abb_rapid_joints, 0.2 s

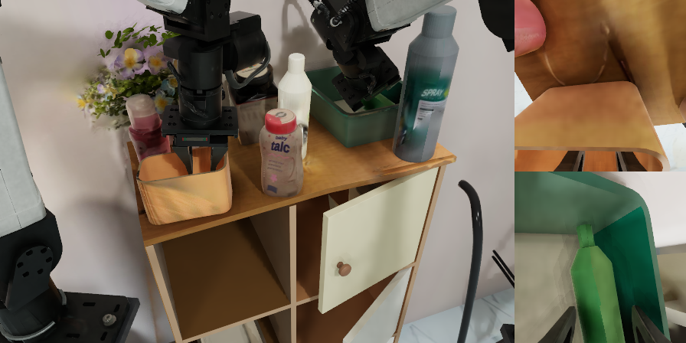R joints 31 134 102 -30 36 -3, 511 -112 52, 62 -31 -72, 23 -80 55, 52. L joints -34 99 65 -60 -6 -46, 241 167 64, 0 13 -99, 20 -97 -12, 28. Camera -243 2 428, 79 13 -60, 12 -99 -6
T_ROB_R: MoveAbsJ [31.5,134.4,101.9,-30.4,36.3,-3.1], vmax, fine, tool0;
T_ROB_R: g_MoveTo 52.4;
T_ROB_L: MoveAbsJ [-34.3,98.9,64.9,-60.2,-6.3,-46.3], vmax, fine, tool0;
T_ROB_L: g_MoveTo 27.6;

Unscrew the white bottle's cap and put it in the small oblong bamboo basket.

T_ROB_R: MoveAbsJ [33.3,131.2,107.2,-39.2,33.9,-4.0], vmax, fine, tool0;
T_ROB_R: g_MoveTo 92.3;
T_ROB_L: MoveAbsJ [-35.4,96.2,75.8,-71.9,-6.5,-45.8], vmax, fine, tool0;
T_ROB_L: g_MoveTo 27.1;
